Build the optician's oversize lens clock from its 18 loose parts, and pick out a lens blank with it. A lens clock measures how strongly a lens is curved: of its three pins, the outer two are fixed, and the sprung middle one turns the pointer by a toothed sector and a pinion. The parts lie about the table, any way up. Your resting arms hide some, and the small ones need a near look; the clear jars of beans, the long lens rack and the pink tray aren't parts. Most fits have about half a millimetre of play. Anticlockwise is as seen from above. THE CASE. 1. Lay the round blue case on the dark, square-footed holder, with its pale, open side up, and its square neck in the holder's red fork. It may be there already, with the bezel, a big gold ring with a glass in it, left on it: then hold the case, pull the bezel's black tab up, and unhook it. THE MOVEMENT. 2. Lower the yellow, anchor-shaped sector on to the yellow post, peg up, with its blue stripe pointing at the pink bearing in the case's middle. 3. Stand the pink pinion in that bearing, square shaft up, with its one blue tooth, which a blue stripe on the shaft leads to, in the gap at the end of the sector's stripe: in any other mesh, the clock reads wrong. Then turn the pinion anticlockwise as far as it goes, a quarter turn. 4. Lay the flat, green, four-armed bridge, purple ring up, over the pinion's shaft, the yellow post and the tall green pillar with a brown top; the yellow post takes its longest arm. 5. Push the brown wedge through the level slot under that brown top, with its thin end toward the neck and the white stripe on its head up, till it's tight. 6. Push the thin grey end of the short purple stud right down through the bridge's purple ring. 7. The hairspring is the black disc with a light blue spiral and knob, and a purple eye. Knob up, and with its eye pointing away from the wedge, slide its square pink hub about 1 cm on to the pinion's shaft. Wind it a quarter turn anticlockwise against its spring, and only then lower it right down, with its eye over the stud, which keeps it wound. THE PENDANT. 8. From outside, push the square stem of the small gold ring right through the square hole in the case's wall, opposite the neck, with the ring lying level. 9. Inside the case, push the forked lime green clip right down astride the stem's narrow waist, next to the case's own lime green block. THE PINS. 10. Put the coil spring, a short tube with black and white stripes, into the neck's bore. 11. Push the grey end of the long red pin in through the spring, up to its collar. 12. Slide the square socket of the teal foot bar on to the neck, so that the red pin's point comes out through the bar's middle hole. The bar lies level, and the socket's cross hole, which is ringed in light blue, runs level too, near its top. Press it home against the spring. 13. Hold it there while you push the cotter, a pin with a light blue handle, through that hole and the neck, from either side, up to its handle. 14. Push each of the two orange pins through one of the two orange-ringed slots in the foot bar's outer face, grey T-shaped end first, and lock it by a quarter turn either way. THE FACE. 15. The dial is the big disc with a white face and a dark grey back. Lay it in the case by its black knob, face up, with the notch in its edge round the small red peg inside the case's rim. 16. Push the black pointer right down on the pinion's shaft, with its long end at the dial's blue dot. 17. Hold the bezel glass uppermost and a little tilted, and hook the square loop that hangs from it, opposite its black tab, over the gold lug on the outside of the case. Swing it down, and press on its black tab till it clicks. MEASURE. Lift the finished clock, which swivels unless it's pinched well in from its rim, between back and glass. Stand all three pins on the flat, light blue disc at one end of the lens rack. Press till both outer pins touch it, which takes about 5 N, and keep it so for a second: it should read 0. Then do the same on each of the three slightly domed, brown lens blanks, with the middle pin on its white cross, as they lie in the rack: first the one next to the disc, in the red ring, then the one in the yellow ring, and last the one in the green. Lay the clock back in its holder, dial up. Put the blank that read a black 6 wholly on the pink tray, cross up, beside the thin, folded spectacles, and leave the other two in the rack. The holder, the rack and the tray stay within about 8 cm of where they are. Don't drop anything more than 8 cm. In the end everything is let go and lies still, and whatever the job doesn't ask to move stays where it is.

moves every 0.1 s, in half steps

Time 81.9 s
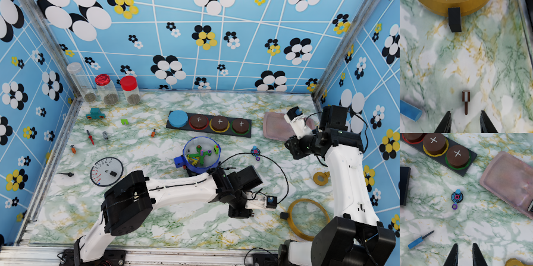C557 R572676356477583552591500541016 L541711310550586492483501401031

L516554501
L512556501498500504500
L512552501
L512550499
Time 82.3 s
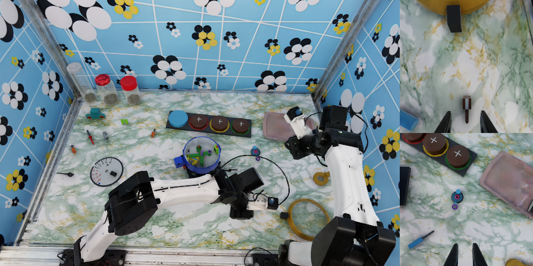C557 R571676356477582552591500541016 L542714310550586492483501401031

L514550499
L512548497
L508544497
L506538500
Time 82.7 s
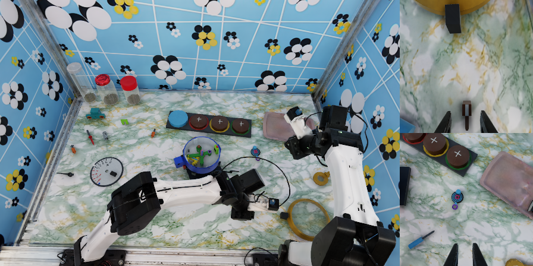C557 R571676356477582552591500541016 L543716310550586492483501402031

L504536500
L504536500
L502538500
L500534500
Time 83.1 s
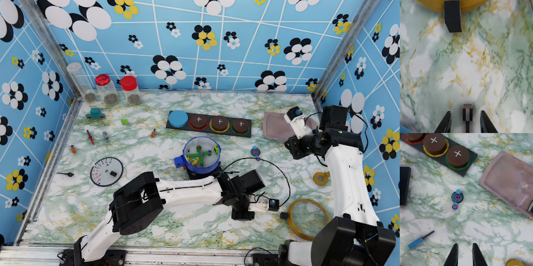C557 R571676356477582552591500541016 L544718310549587492483500402031

L500522498
L500508500
hold
hold
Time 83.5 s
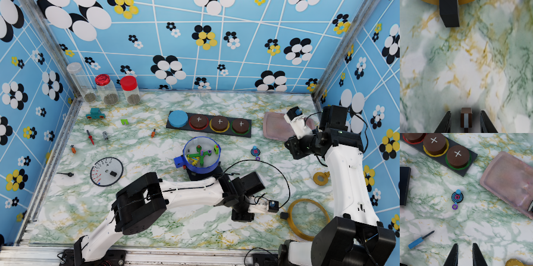C557 R571676356477582552591500541016 L544720309548587491483500402031

hold
L498500500500500500469
L498500500500500500469
L498500500500500500487
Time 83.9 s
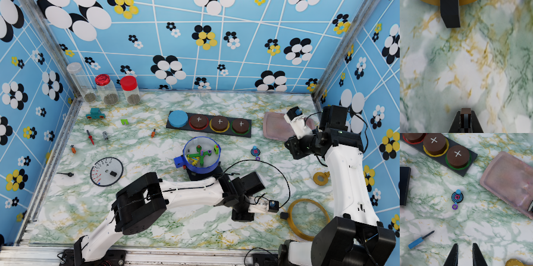C557 R571676356477582552591500541016 L544720309549587492483500402010

L498500500500500500491
L498500500500500500491
L498500500500500500491
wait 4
L498478500
L498456500
L499426512502498498491
L502396524504496494491
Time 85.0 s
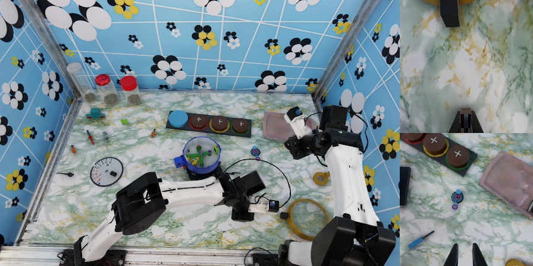C557 R571676356477582552591500541016 L544719309547588491483499402010

L497370562505488488491
L485354591507480483491
L463356625507472483491
L448368638505468486491
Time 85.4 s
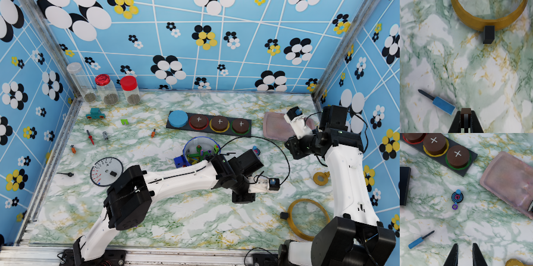C557 R571676356477582552591500541016 L544704321553584498490503401010

L434386633503466492491
L425398626502466494491
L413408619500466498491
L403412618500466498491
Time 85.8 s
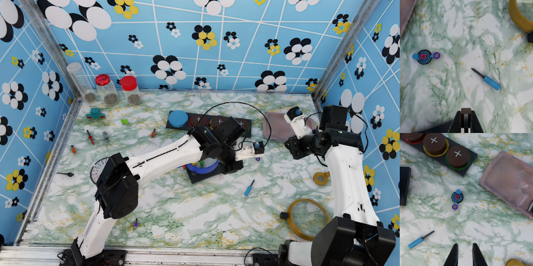C557 R571676356477582552591500541016 L532691346555583510512505401010

L392422614498464500491
L384432609498464502491
L389456591494468504491
L397478574491472509491
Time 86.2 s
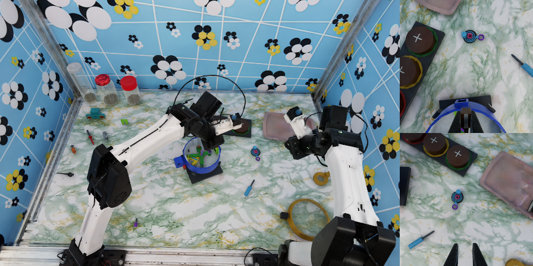C557 R571676356477582552591500541016 L517686364552584519529504404010

L425504544490480507491
L452524524490486507491
L472542506492492507491
L488546499494498504491
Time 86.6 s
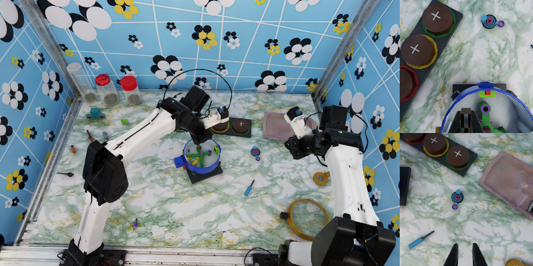C557 R571676356477582552591500541016 L506688371547586520538501408010

L494530502
L500508506
L503498508
L502498504
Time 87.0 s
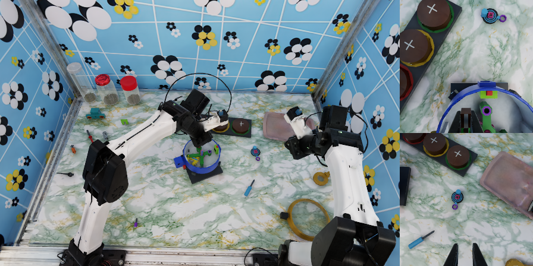C557 R571676356477582552591500541016 L506692370546587519538500408010

hold
hold
hold
hold
L498510500
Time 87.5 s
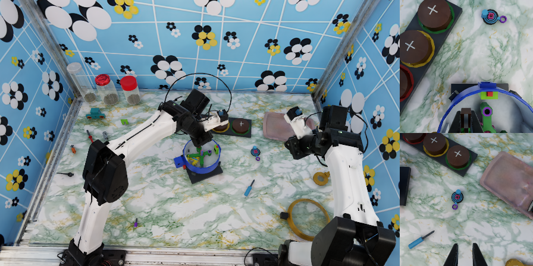C557 R571676356477582552591500541016 L506692370546587519538500408010

L498520500
L498516500
L500512502
L502508506
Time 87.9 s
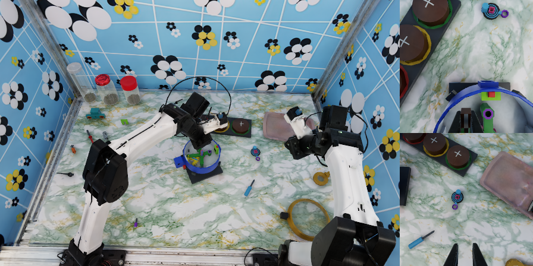C557 R571676356477582552591500541016 L506696370545587519538500408010

L502512504502500500491
L500506504
L502506504
L500512504
